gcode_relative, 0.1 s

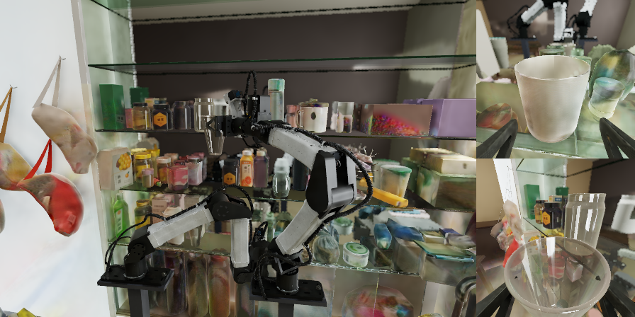R 232 10 565, 58 82 1, 82 -58 0, 88. L 306 -136 60, 100 7 -4, 8 -100 1, 94. Camera -650 -167 637, 97 12 -21, 12 -99 0

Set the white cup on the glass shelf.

T1 G91 G1 X0.0 Y0.0 Z0.0 A0.0 B0.0 C0.0 S70.8
T2 G91 G1 X6.0 Y0.9 Z0.1
